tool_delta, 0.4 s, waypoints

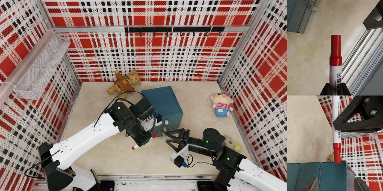R 106 639 288, -90 23 38, -11 -95 31, 47. L 5 640 280, 34 94 2, 55 -18 -82, 14. Camera 881, 0 77 64, 100 1 0

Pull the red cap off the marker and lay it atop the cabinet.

R507502552500501498483 L500500500500500500486
